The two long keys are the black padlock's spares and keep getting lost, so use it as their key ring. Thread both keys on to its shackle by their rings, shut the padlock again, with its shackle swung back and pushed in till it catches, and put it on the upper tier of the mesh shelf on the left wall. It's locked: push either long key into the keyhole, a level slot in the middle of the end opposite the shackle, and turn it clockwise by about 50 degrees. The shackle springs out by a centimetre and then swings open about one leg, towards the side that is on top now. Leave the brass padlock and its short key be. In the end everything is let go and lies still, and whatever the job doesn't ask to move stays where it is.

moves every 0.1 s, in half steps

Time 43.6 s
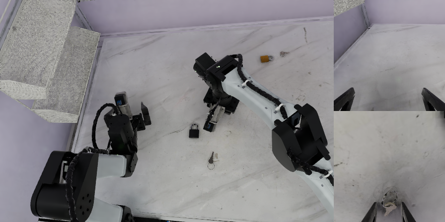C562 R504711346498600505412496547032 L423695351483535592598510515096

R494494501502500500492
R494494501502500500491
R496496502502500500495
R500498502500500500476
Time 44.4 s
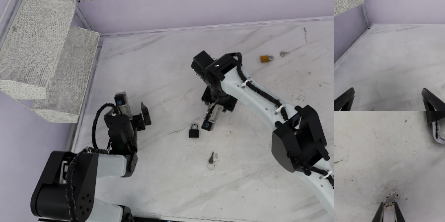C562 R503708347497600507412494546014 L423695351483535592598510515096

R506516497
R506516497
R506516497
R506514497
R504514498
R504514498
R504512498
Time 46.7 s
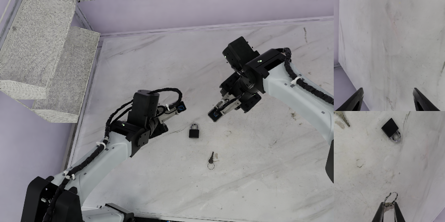C562 R509685339463592514443465574014 L449691341500580560523559423071

R485352494505532580490 L556502443445596567500
R489350489505530582490 L554500442447598564500
R490346485503524582490 L552496444446600560500
R492342481502520584490 L552494444446602558500
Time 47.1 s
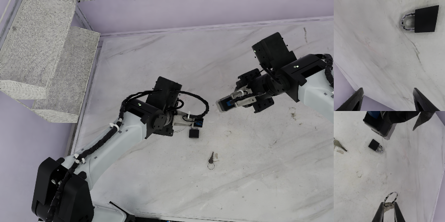C562 R512672335440577521471455585014 L461689337498591542467539414071

R494334479502514586490 L548496444448602556500
R499330472500510587490 L542496447448602552500
R504324465500504585490 L546502461455592545500
R507318459500498585490 L552506478464580536500
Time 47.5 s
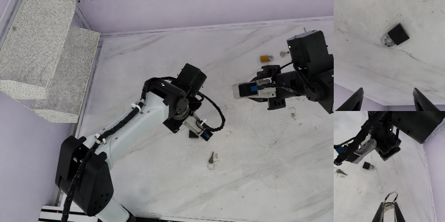C562 R515656331420555526499456590014 L472688336493596527425513435071

R513320454501490580490 L540538479474552523500
R518324450500484574490 L527566473483528512500
R519348456505482558490 L502576466483514510500
R518372460509484543490 L490576463483508510500
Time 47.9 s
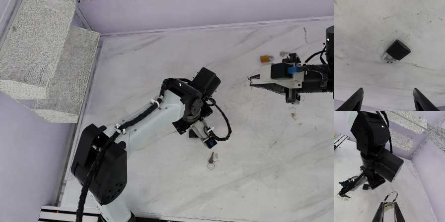C562 R519639328408530525513463592014 L477697334490597522415503447071

R506406467513486529490 L491550473487504508500
R499430472514486519490 L494528479489504505500
R495444476516488514490 L496510482490504503500
R496450478515490510490 L496508480490504503500
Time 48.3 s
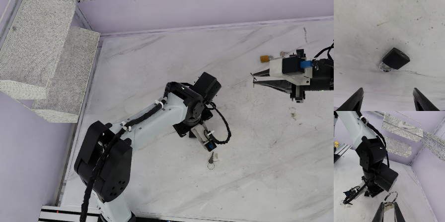C562 R519634326406524523514465593014 L476701334489597521415502448071

R498452482517492510490 L494508479490502503500
R498454482517492508490 L494508479490502503500
R498458484517494506490 L494508481490502503500
R499470488513496505490 L494508485492502503500
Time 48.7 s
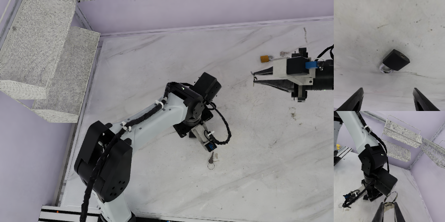C562 R519630324404519521512461591014 L477701333489597520414501448071

R500482496508498503490 L494506487492502503500
R500496500 L495506491494500503500
R500504504 L495504493
R500506504 L498500496
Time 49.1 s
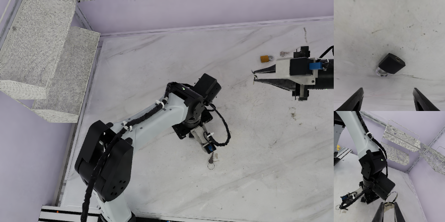C562 R519628324404517521512458590014 L476702331488598517414499449071

R502508502
R502508502
R500506502
R500504502
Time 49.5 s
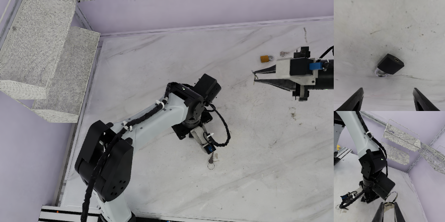C562 R519628324404517521512458590014 L476702331488598517414498449071

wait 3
L504514502504500498500
L506530501506500497500
L504540502
L505538506
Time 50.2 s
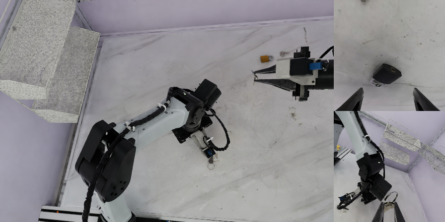C562 R519628324404517521512458590014 L475706329488598516414498449071

L507530511506500497500
L507526511
L501518508
L492512501502500500500
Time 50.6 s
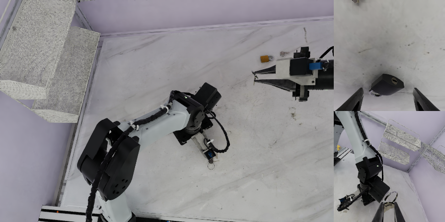C562 R519628324404518521512458590014 L475709329488598517414499449071

L484508504
L483500512
L479500512
L473498513
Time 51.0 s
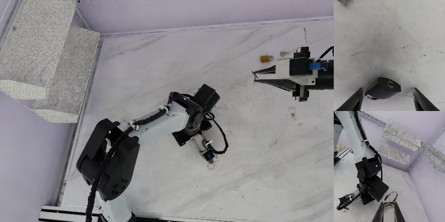C562 R519628324404518521512459590014 L474711329489598517413498450070

L467498510
L462498504500496502500
L480496500500494502500
L500494500500494504500
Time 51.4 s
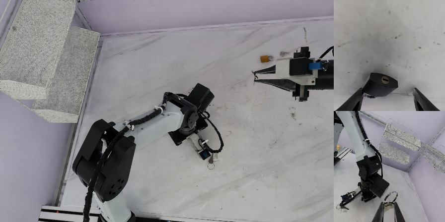C562 R519628324404518521512459590014 L472711330489598517414499449070

L513494494500496504489
L517494492500496504489
L522496496502496502494
L518496500
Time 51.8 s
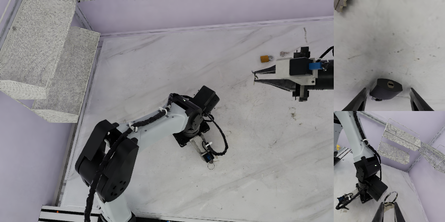C562 R519628324404518521512459590014 L474711327488598516414498449060

L516496502504496500493
L516496502504498500493
L516496500
L516496500504500500500
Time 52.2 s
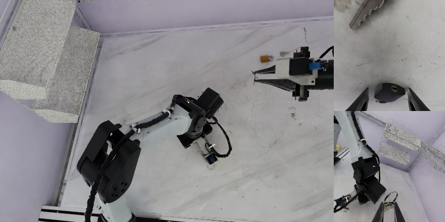C562 R519628324404518521512459590014 L476711326488598516414498449054

L512496503
L507496507
L503496510
L503496510
L503496510
L503496510
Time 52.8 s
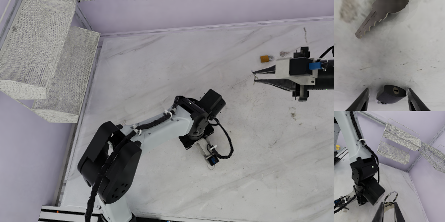C562 R519628324404518521512459590014 L477710325489598516414498449054

L503496510
L503496510
L501498506
L500498504
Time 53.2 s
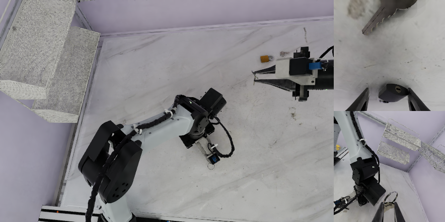C562 R519628324404518521512459590014 L478710326489598517414499449054

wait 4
L507500505500512500500
L511500509500522500500
L513500509500526500500
L513500509500526500500
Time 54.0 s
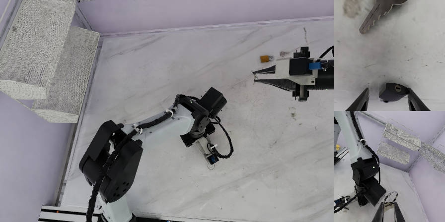C562 R519628324404518521512459590014 L478710327489598517411498455054

L515500510500526500500
L518500514502520498493
L520500516502512498493
L520500514502506498500
